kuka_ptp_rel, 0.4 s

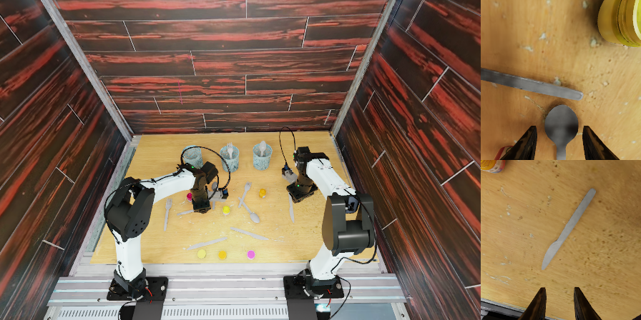R joints 3 97 73 -66 -1 -26, 299 -288 98, -1 0 -100, 48 -88 -1, 28. L joints -33 115 79 -53 0 45, 307 106 20, 0 0 -100, -98 -21 0, 45. Camera -114 -63 881, 62 1 -78, -1 -100 -1

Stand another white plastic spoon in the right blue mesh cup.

R: GRIP(28.3)
L: PTP_REL {A1 -0.05, A2 0.04, A3 0.04, A4 -0.17, A5 -0.05, A6 -0.05}
L: GRIP(30.7)
